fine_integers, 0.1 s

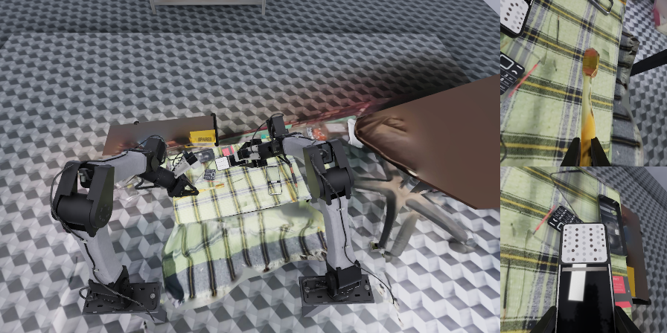R 460 -38 48, 12 82 -57, 84 22 49, 47. L 317 119 65, -8 -75 -66, -81 -34 47, 11. Camera -160 -34 930, 55 -4 -83, -4 -100 2
45986,-3818,4847,-12818,-21488,-12165,4702,31746,11902,6548,20514,-11017,3997,1098

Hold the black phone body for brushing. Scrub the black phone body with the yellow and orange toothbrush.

47358,-492,9977,-9225,-21974,-15844,120,32682,10371,11104,20738,-6041,2948,0
